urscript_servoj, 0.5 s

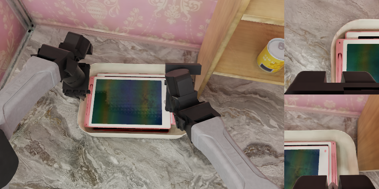R joints 31 124 98 -21 14 15, 485 -52 79, 69 12 -72, 17 -98 0, 0. L joints -8 127 108 -58 -4 -17, 439 246 66, 23 4 -97, 17 -99 -1, 3. Camera 165 -6 775, 42 8 -91, 19 -98 1
servoj([0.5418, 2.1710, 1.7060, -0.3661, 0.2502, 0.2661]) # right
rq_move(255) # right
servoj([-0.1339, 2.2109, 1.8825, -1.0143, -0.0784, -0.2938]) # left
rq_move(246) # left

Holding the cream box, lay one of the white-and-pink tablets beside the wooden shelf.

servoj([0.5399, 2.1798, 1.6021, -0.2800, 0.2288, 0.2918]) # right
rq_move(255) # left
